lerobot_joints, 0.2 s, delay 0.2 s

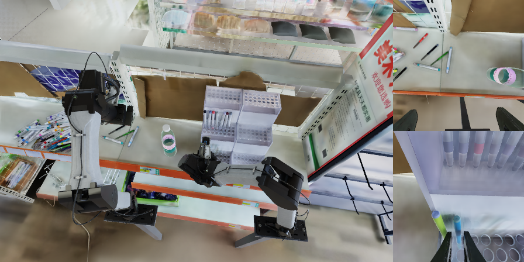R joints 69 110 65 -13 58 52, 281 22 91, 89 -5 -45, -3 -100 4, 16. L joints 13 77 99 -85 5 11, 272 356 302, 46 1 -89, 0 -100 0, 92. Camera -157 44 926, 54 3 -84, 9 -100 2
{"right_j1.pos": 69.0, "right_j2.pos": 110.3, "right_j3.pos": 64.9, "right_j4.pos": -13.4, "right_j5.pos": 57.9, "right_j6.pos": 51.8, "right_grip.pos": 17, "left_j1.pos": 13.0, "left_j2.pos": 77.0, "left_j3.pos": 98.8, "left_j4.pos": -85.1, "left_j5.pos": 5.4, "left_j6.pos": 11.4, "left_grip.pos": 100}

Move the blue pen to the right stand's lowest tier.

{"right_j1.pos": 67.7, "right_j2.pos": 110.8, "right_j3.pos": 64.9, "right_j4.pos": -11.8, "right_j5.pos": 57.1, "right_j6.pos": 49.0, "right_grip.pos": 16, "left_j1.pos": 13.0, "left_j2.pos": 77.0, "left_j3.pos": 98.8, "left_j4.pos": -85.1, "left_j5.pos": 5.4, "left_j6.pos": 11.4, "left_grip.pos": 100}
